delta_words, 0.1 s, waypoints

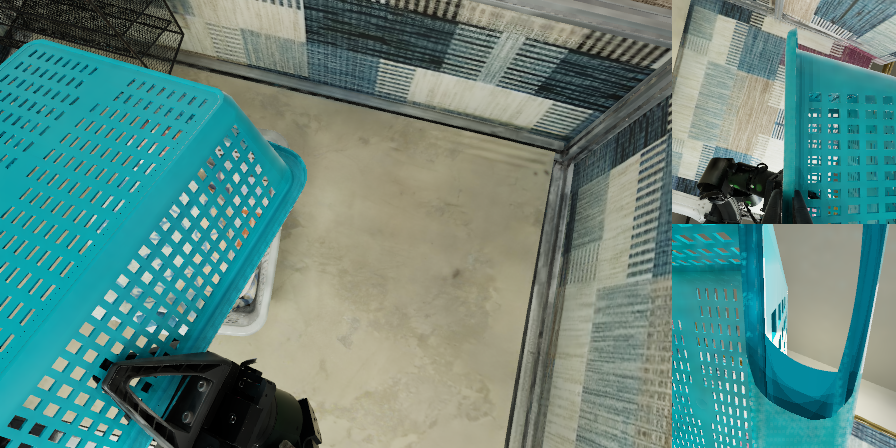R -129 297 -26, -38 -88 29, 84 -46 -27, 8. L -305 416 140, 100 1 8, -2 -95 31, 6. Camera 866, 0 97 23, 100 0 0

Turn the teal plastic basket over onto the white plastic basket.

R left 4 down 5 away 5 tipnear 2 ccw 1 tipright 1 open 40 L left 1 up 4 tipnear 1 ccw 1 close 6
